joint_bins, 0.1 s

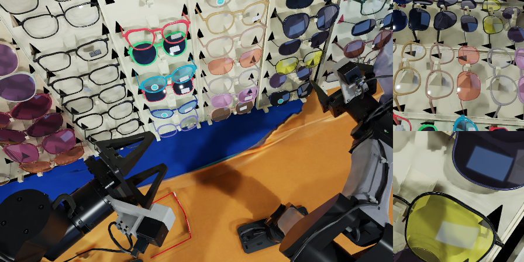R joints -58 72 47 -4 -60 -54, 300 -426 232, 96 9 -25, 19 -89 42, 78. L joints -36 43 57 -24 29 73, 179 10 373, 44 -89 -16, -39 -3 -92, 80. Camera 47 -21 801, 34 -10 -94, -28 -96 0

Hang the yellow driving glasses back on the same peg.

123 126 127 124 123 124 219 128 128 128 128 128 128 223
